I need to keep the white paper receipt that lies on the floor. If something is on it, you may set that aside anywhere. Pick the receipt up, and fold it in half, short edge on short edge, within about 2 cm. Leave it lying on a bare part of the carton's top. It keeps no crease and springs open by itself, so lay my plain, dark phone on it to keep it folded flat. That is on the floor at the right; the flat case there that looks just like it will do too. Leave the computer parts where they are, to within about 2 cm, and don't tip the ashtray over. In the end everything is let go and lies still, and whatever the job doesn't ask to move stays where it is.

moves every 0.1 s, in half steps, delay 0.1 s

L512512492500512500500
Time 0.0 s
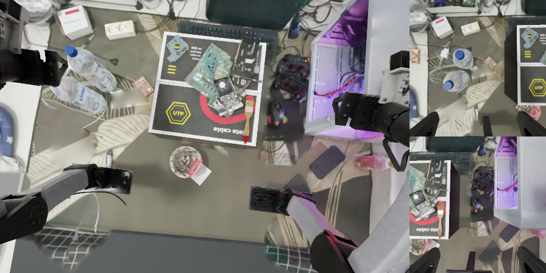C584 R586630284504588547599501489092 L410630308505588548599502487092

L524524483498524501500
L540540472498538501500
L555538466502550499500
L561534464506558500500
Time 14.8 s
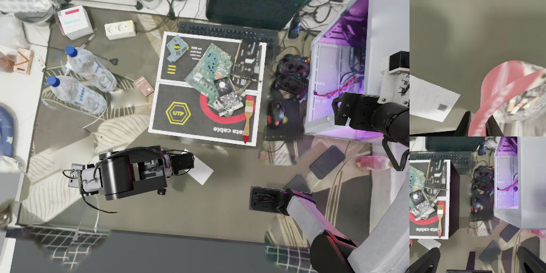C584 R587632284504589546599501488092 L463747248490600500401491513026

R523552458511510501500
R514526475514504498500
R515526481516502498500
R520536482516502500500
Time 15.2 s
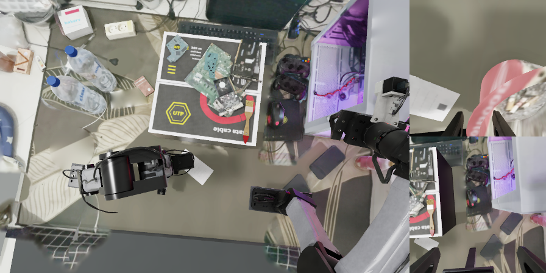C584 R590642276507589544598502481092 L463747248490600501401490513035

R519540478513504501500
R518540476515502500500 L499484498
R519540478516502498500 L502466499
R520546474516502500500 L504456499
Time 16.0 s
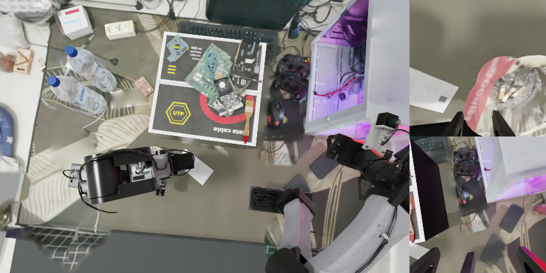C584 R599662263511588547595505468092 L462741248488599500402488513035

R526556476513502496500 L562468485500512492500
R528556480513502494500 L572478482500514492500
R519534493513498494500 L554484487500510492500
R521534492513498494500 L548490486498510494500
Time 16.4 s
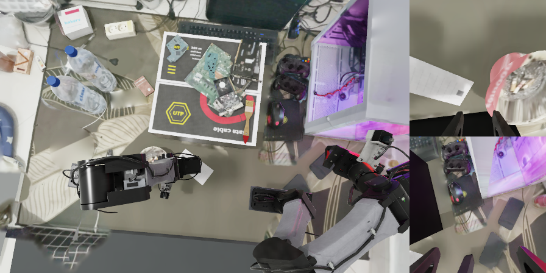C584 R603675256513587547592508461092 L472737246492600502402492520035

R526540490513500494500 L543498484499512498500
R530558481512504497500 L557500480497516497500
R520544490510500497500 L551498481498514494500
R526544495507500496500 L551498481498516494505
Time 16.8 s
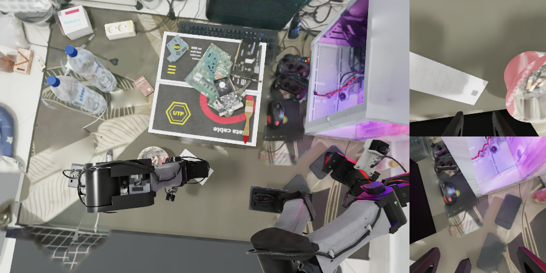C584 R608684251515587548589508456092 L478737244493600502403493524035

R530550496507502496500 L552502479497518497505
R535564490506508498500 L564506476496520495500
R537570490504510499500 L574508475496520493500
R542566492505510495500 L575510472496522493500
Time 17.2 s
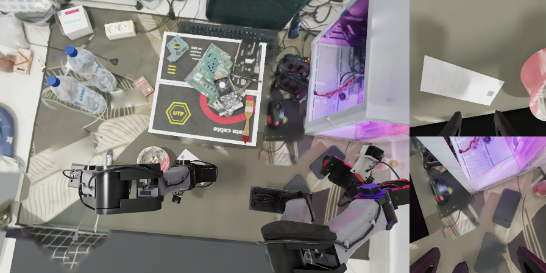C584 R611693249516587546587510452092 L484738241494600502405494531040

R539548497504508493500 L563510474496520495500
R543550496502510493500 L565514471495522495500
R546556495500512494500 L570518470495524495500
R536546494501510496500 L559514475495520495500
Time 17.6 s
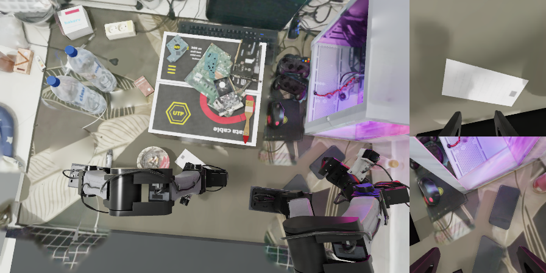C584 R615703248517587546585510448092 L494741238496600503408496539040

R535550490498514494500 L559512473495520495500
R539552491498516492500 L560512469493520496500
R538568489496520495500 L551510473493516496500
R538572487497522497500 L533504478493512496500
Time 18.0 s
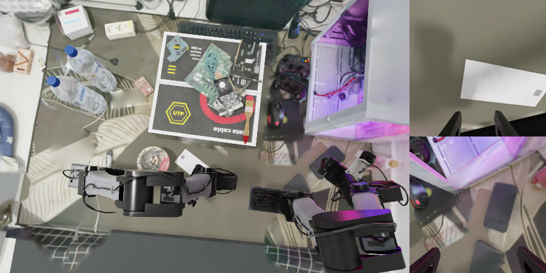C584 R619713247519588543582510444092 L503744236498600503412497547040

R542564488498522492500 L510498485494508500500
R547560489499522488500 L508498485494506500500
R540556489499522488500 L511498487493506498500
R537554490499522488500 L515498485493504498500
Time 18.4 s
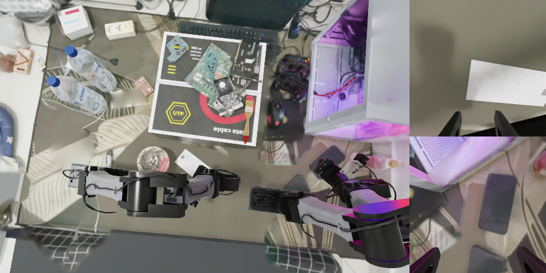C584 R622725245521590539578509438092 L504745235498600503413497549040

R533548491500520485500 L513498486495504497500
R531544491500520485500 L509498489
R526528495501516487500 L502500493
R524522497501514487500
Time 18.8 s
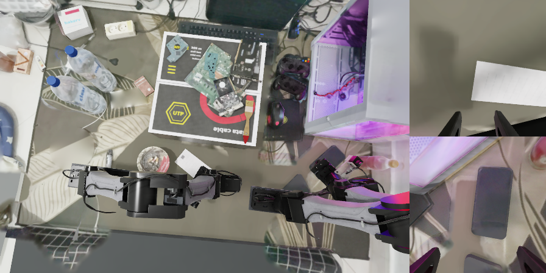C584 R624735244526590536573506432092 L505744234499600501414498551040

R522518498501512487500
R512524497500512492500
R505520496500510494500
R506516498500508494500
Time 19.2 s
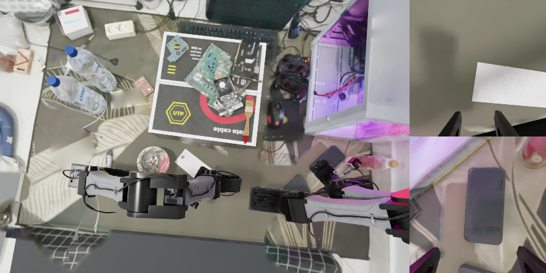C584 R626738243532588534569503428092 L505744234499600500414499551040

R506514498500508494500
R504516499501508496500
R502518499501508498500
R502514499499506498500
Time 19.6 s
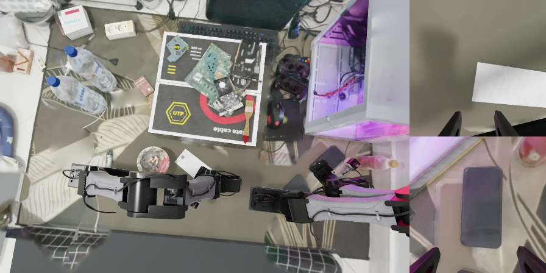C584 R627741242535587534567501426092 L505744234499600500414499551040

R502508499
R502502501
hold
R498504501
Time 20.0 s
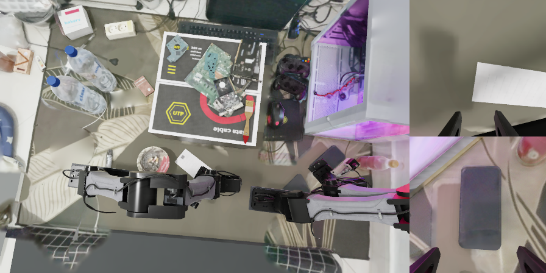C584 R628742242536587533567500425092 L505744234499600500414499551040

R496504501
R496504499
hold
hold
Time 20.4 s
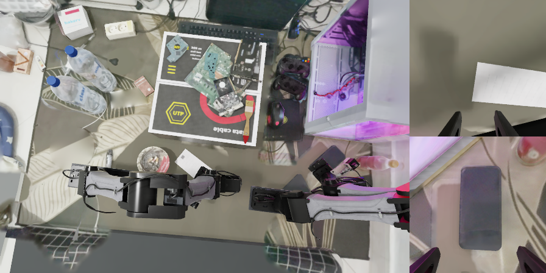C584 R628742242537587533566500425092 L505744234499600500414499551040

hold
R505526503 L502524501
R510546506500502500500 L502544501
R516552506 L506550500
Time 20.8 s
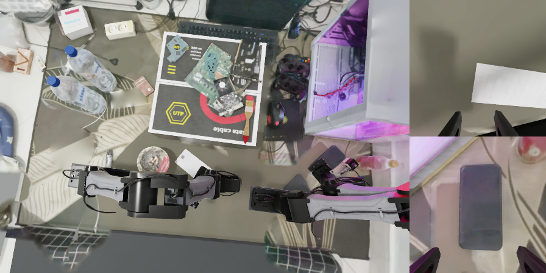C584 R626747242534588532566502424092 L504747234497600500414497551040

R527538507502502493500 L513544501
R533526507503502489500 L525532501499498490500
R529524506504500491500 L529526500499498490500
R523516506502500493500 L527518499499500490500
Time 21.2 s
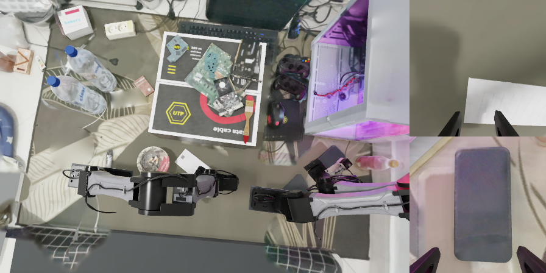C584 R627753243534588532565502424092 L503754234495600500414496551040

R520504505502500493500 L520510498500500492500
R518498505 L518502499500500492500
R514498504 L516498500500500494500
R509500504 L515498500
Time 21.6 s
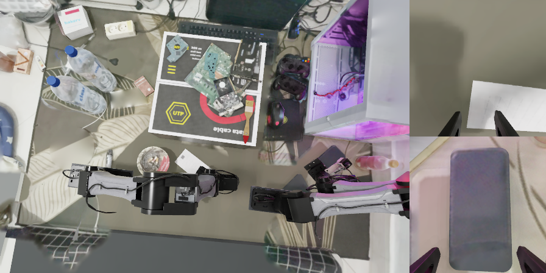C584 R628754243536588532565501424092 L504756233497600500414497551040

R509500504 L513498501
R507500502 L513498501
R502506501 L510506499
R501512502 L506512500
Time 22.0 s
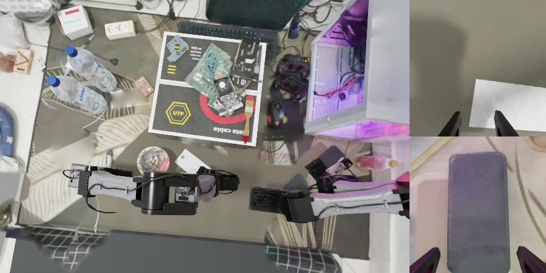C584 R630754243537587532565500424092 L505756233498600500414498551040

R500514500 L502516501
R501514502 L499518502
R502514501 L500518500
R502512501 L502514499
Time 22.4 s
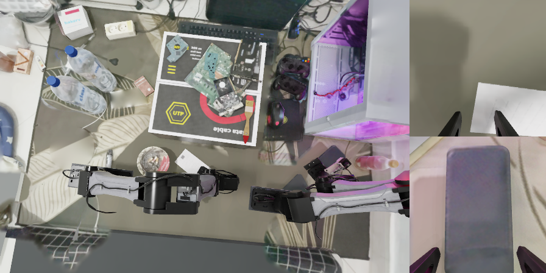C584 R629757243537587532565501424092 L505758233499600500414499551040

R502508501 L502512501
R502504501 L502512501
L502512501
L502512501
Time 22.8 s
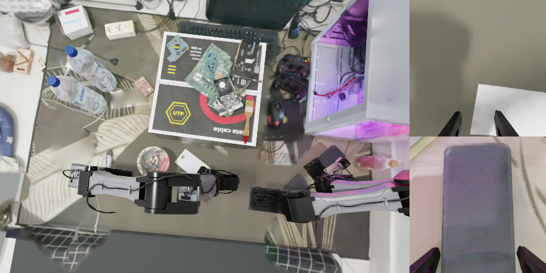C584 R630758243538587532565500424092 L505758233498600500414499551040

L502512501
L502512501
L502512499
L502512499
L502510501
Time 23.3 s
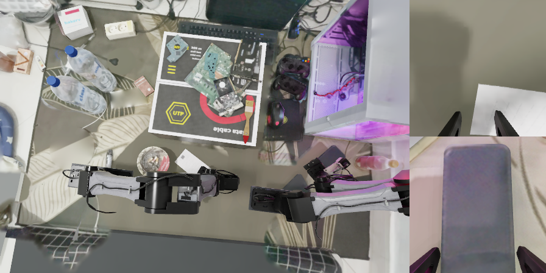C584 R630758243538587532565500424092 L505758233498600500414498551040

L502510501
L502510501
L502512501
L502512501
L502512501
L502512501
R498502501499500502474 L502504501499500498479
R498502501499500502474 L502498499499500498479
R496502499499500502486 L503494497497500497488
R493502498499500502489 L505490496
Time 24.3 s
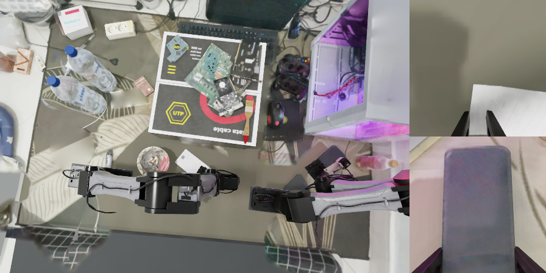C584 R630758244538586533565500424077 L505758234497600501414497551020

R495502497499500502489 L505490496
R495502497499500502489 L505490496
R495502497 L505490496
R495502497 L505490495
R498500499 L503490495
R496500499 L505490496
R498500499 L503490497
R498500499 L503490497
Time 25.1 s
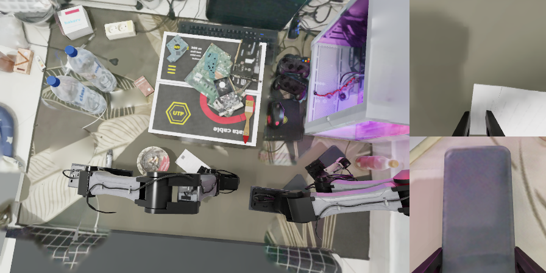C584 R630758244538586533565500424077 L505758234498600501414498551019

R498500499 L503490497
L503490497
L503490497
L503492497
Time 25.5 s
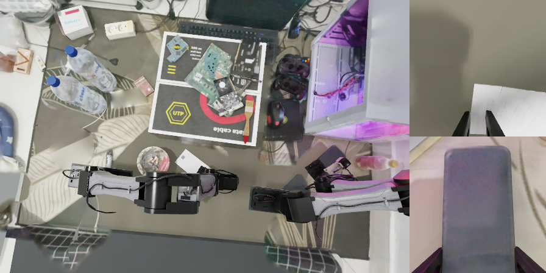C584 R630758244538586533565500424077 L505758234499600500414499551019

L501492498
L501494502
L501494502
L499496504
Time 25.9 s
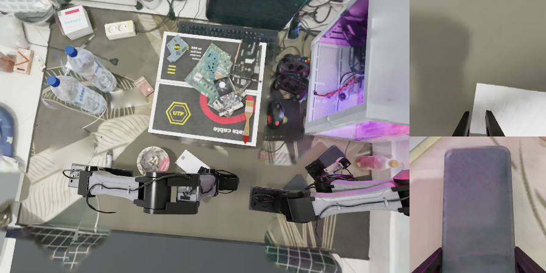C584 R630758244538586533565500424077 L506758233499600499414500551019

L497498503
L497500503
L497500503
L497500503
L495500504
L497500503
L497500503
L497500503502500501481
L497500503502500501481
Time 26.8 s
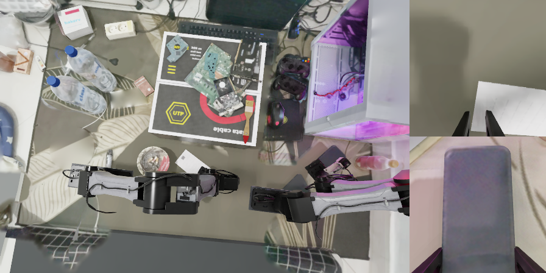C584 R630758244538586533565500424077 L506757233500600499414501551009

L497500503502500501492
L497500503502500501492
L497500503502500501492
R500488500 L491474507504500505492
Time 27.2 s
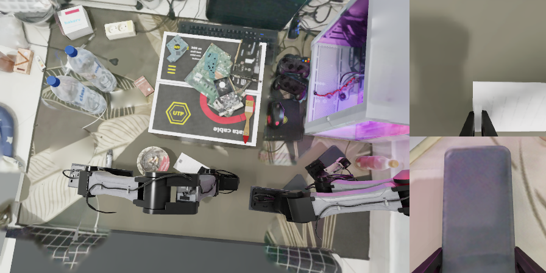C584 R630758244538586533565500424077 L506757233499600499414500551009

R500474500 L484446511504500507492
R502462499 L480420512507498510492
R502452499 L475410513508496512492
R507446502502500493490 L465414516508494514492
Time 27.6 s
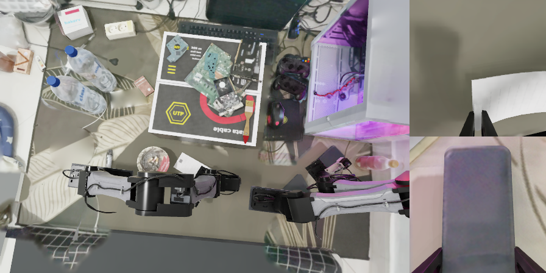C584 R628757243534589531564502424077 L506748234498600501414498551009

R521444507504498486490 L455420517508484521492
R534444511505498482490 L451426518507476523492
R539450512507498479490 L455434517507472523492
R537458512507498479490 L465440516505466519492
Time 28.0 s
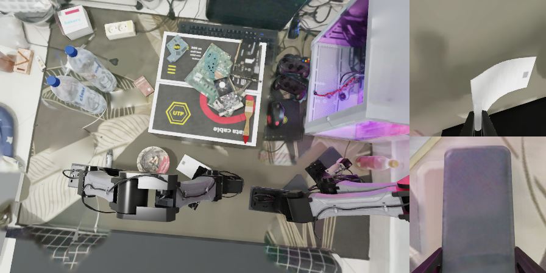C584 R626752242530591529564504423077 L502735235492600504412491548009

R534468511507498479490 L479444514506464515492
R537472512507498479490 L487452512505466511492
R539472514509498479490 L491458511505468509492
R543470513508498477490 L492472508504476507492
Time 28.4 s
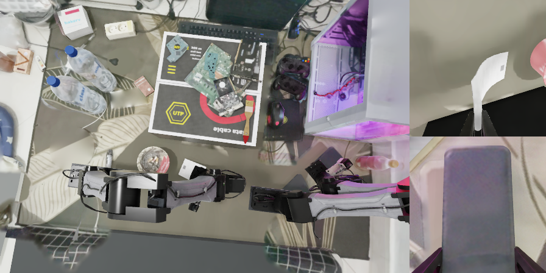C584 R625751242528591529564504423077 L499727237485599504408484536009

R544470515508498477490 L494476508504478505492
R544470515508498477490 L496478507504480505492
R544474515508498477490 L500474508503478503492
R539478514507498479490 L505472509503478503492
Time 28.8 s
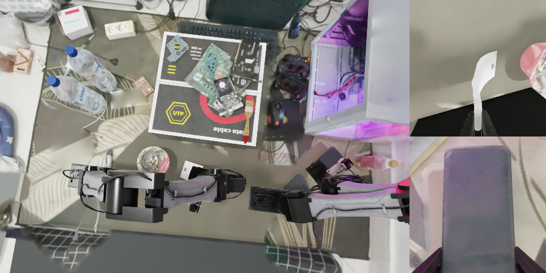C584 R626750242530591529564503423077 L497724237481598504406480529009

R532482512508500483490 L504472507501478502492
R526486509506500486490 L502476506501482502492
R519488507506500490490 L502482506501484502492
R512494505503500495490 L504488505501488502492
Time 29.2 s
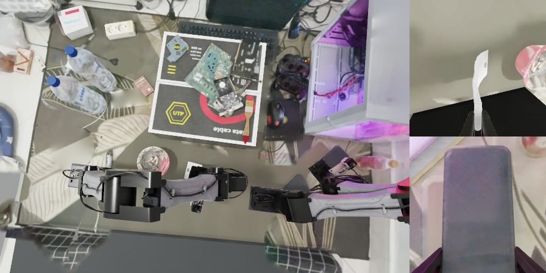C584 R629748243536588531565501424077 L496721238479598504405479523009

R505498503 L505492505500490500492
L507494502500492500492
L507494502500492500492
L507494502500492500492
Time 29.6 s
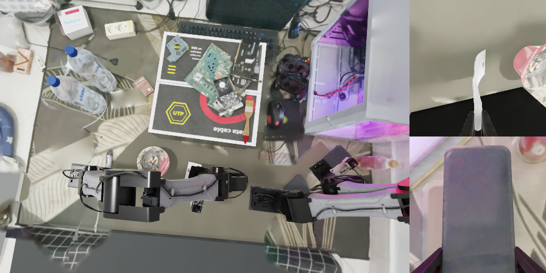C584 R630747243537587532565500424077 L496720238478598504405478521009

L507496502499494498492
hold
hold
hold
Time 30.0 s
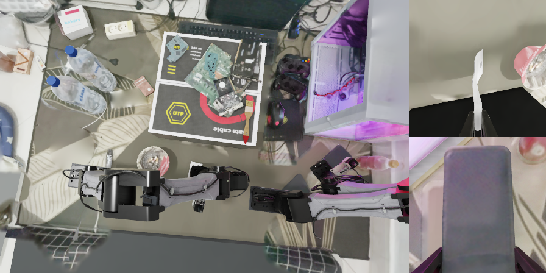C584 R630747243537587532565500424077 L497719239479598504404479519009

R496502499
R496502499
R496502499
R490488494497498505490 L496494499498496501492
R485476490494498508490 L494488502498492501492
R479462485490496509490 L487472506496484501492
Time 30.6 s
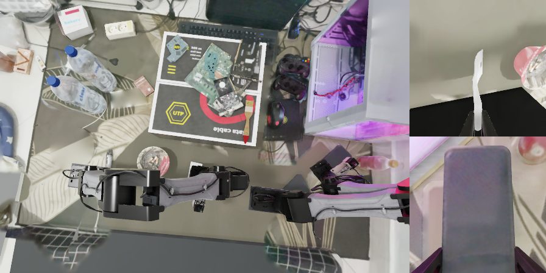C584 R631745243537587532565500424077 L497719239479598504404478517009

R467460480487494514490 L484458509494476502492
R455468473483494519490 L474440511490466501492
R446474472480494524490 L466430512488460501492
R446478470478494525490 L458426512486452502492
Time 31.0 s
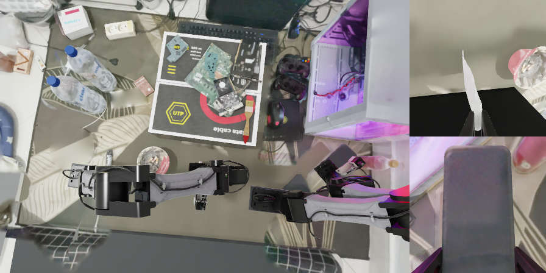C584 R629736243536588532567500426077 L496712242480598500402480506009

R439480467476494525490 L451426510485450504492
R435480468477492527490 L444432508481448507492
R432480471475490528490 L441436506481446507492
R429480476475486528490 L443442506481446507492
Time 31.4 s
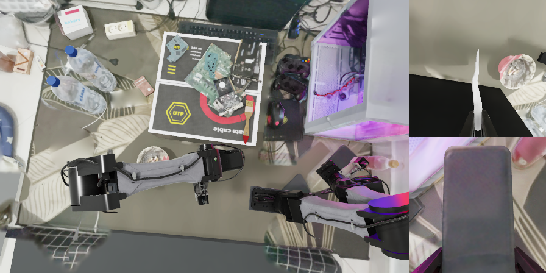C584 R625729241530591527569499427077 L492699246484598490403483482009

R428478481475484528490 L445442505481446505492
R429472483475484528490 L449446504480446504492
R430466487474484526490 L449450504480446504492
R428458489474482524490 L451452503482446501492
